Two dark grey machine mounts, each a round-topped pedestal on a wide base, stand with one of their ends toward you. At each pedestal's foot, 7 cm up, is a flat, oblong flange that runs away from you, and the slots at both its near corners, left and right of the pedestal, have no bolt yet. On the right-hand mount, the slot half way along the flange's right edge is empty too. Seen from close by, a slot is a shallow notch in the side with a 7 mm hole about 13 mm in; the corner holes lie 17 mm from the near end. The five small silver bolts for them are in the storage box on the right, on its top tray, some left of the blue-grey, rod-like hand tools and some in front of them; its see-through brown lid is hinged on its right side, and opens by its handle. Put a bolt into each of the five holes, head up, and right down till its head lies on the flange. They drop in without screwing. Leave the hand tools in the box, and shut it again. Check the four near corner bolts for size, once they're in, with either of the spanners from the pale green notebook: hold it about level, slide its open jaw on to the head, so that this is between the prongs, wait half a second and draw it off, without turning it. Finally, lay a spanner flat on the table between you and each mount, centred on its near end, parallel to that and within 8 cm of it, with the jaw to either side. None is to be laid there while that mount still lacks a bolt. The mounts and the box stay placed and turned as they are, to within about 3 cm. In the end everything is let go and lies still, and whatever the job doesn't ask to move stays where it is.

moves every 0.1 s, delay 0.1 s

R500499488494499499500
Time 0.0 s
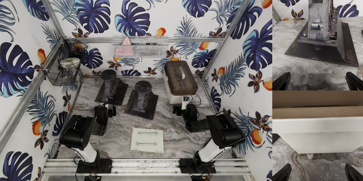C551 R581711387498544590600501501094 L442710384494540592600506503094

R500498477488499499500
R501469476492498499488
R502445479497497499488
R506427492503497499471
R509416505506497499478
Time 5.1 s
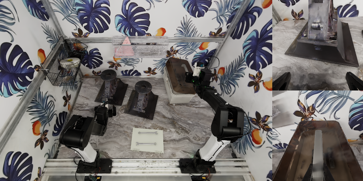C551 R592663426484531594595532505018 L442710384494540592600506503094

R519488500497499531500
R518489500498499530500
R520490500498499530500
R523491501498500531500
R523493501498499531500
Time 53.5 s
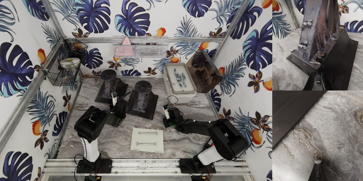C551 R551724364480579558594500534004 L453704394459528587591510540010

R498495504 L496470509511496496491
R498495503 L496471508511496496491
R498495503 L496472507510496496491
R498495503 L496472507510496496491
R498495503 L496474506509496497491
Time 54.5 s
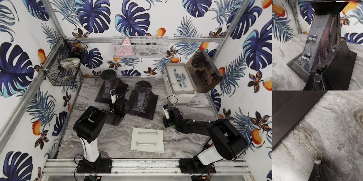C551 R551724364480579558594499534004 L452696397457521588590502544010

R498495503 L501502500
R498496503 L501503500
R498495503 L501503500
R499496503 L501502500
R499496503 L501502500
R499496503 L500503500
R499496503 L500503500
R499496503 L500502500
R499497502 L500502500
L500502500
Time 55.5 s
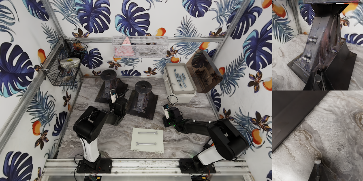C551 R551723365480578559594499534004 L452696397456521588590502544010

hold
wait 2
R500500500500500501514
R500499500500500500514
R503503495497500499511
R505508489494500497500
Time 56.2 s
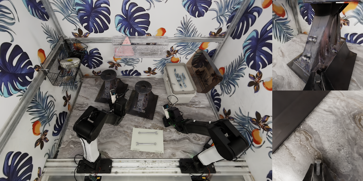C551 R551722365479578559594499534016 L452696397457521588590502544010

R504498486493497496500
R502486484492493496500
R504461499495490497500
R507446511497488498500
R514443521496486497500
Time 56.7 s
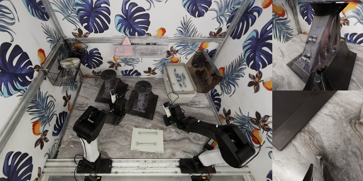C551 R551710367477578558593499538016 L452696397457521588590502544010

R519448521494485496500
R519455519492482495500 L501500500
R517459519492480495500 L503499501501501500491
R515465523492477495505 L499500507
R514467528493475496505 L495501512
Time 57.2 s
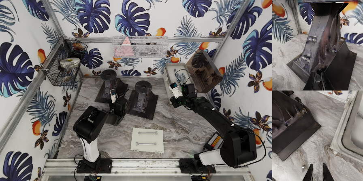C551 R559680385471575560587495549018 L452696397457521588590503543010

R515476541495474496506 L492502516
R515485551497474496500 L492503517
R511508547495475496500 L496504513502501500491
R507525539494477497500 L498504511
R502533524492481498500 L501504507501501500491
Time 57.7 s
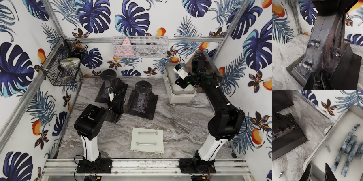C551 R568668410462574555573488567023 L448698401456521587590503544010

R500530516493484499500 L502504506
R499522510495488500500 L503503504
R499517508496491501500 L502505503
R499516502496493501500 L502505503
R498517499495495501500 L502503502
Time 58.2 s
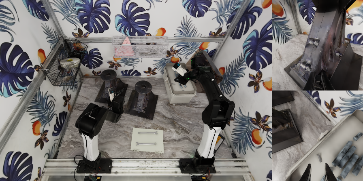C551 R569671418458575551565486575023 L448699402457521588590503544010

R498518496494496502500 L502502502
R498517496494496502500 L502501502
R498517497494497502500 L502501502
R498517497494497502500 L501501502
R499516497495498502500 L501501502
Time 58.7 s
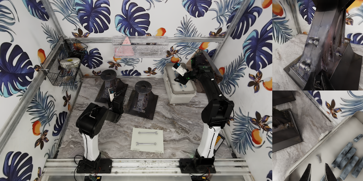C551 R569673417456576548564488576023 L449700402457521588590503544010

R499510497497498501500
R499503498
R499502498
R499502499
hold
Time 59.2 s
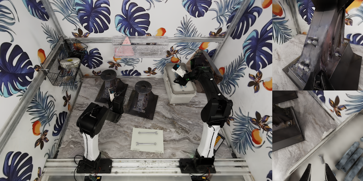C551 R568675417455577546562490578023 L449700403457520588590502543010

hold
hold
hold
hold
hold
hold
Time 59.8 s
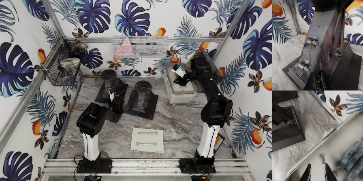C551 R568676416455577545562491578023 L449700403457520588590502543010

hold
R505500496497503497500 L500501499499500500491
R509502492493506493500 L500502499
R511501491493507492505 L500504499498499500491
R511498493494508492505 L500506499
R508498495495507494500 L500508499498500501491
R505497497497505495500 L500509499
R503496499498504496500 L500509498497500501491
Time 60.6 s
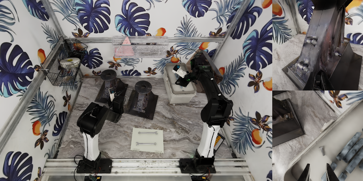C551 R572676414463583542566492575028 L449700403457520588590502544010

R502498500499503497500 L499512498496500501491
R502498501499503498500 L500512498496500501491
R501499501499502498500 L499512498496500501491
L499512497496500501491
L499512497496500501491
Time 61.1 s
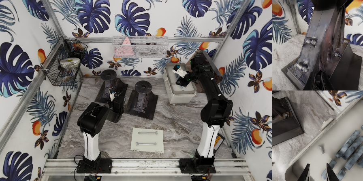C551 R572676414465584542567491574028 L449700403457520588590502544010

L499511497496500501491
L499512497496500501491
L499511497496500501491
L499511497496500501491
L499511497496500501491
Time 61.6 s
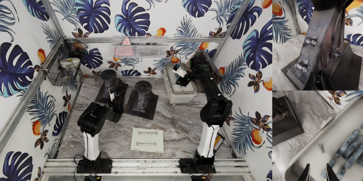C551 R572676414466584542567491573028 L449700403457520588590502544010

L499511497496500502491
L499511497496500501491
L499510497496500502491
L499509497496500501491
L499509497496500502491
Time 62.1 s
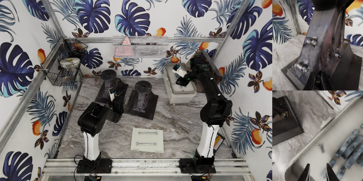C551 R572676414466584542567491573028 L449700404456519588590501544010

L499509497496500502491
L499509497496500502491
L499509497496500502491
L499509497496500502491
L499509497496500501491
L499509497496500502491
L500509497496500502491
L499509497496500502491
L499506498498500501491
L500503499500499500491
L499502499
L499502499501499500491
L499499499
L499495499501500499491
L499492499502500499491
L499488499
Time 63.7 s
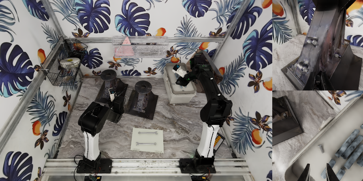C551 R572676414466584542567491573028 L449700404456519588589500545010

R500498502501500500500 L499490498
R500497504502500500500 L499493498500500500491
R498506510 L499492497499500500491
R496515516 L499491497498501501491
R495525519 L499491496
R495529519 L499491496
R497525514 L499492497
